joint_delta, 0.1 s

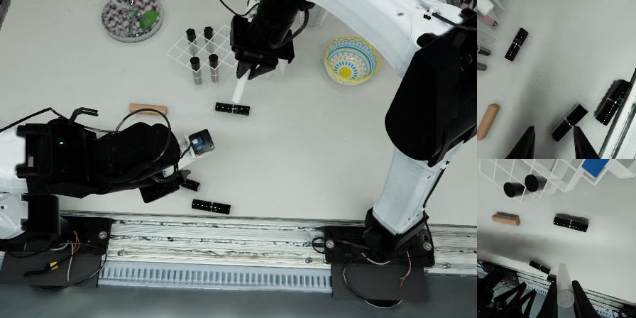R joints 36 106 99 -76 -18 34, 272 -44 160, -9 30 -95, 3 -95 -31, 16. L joints -75 60 36 -35 -18 -1, 118 68 98, 42 -40 -82, -88 -41 -25, 40. Camera -118 -41 699, 38 1 -92, 4 -100 1

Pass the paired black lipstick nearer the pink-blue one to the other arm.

R485520530536617457484 L579515498484639683501
